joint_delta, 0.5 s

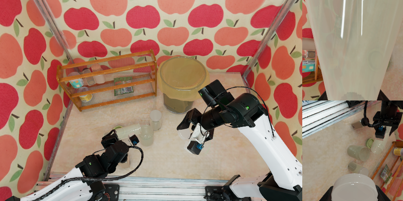R joints 37 82 104 -91 -28 -112, 169 -76 331, 1 58 -82, 42 74 52, 54. L joints -52 40 29 -35 -47 37, 219 220 162, 87 7 -49, -44 -32 -84, 54. Camera -97 33 919, 57 3 -82, 2 -100 -2

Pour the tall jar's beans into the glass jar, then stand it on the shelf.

R500500500500501500483 L544522521535509674483
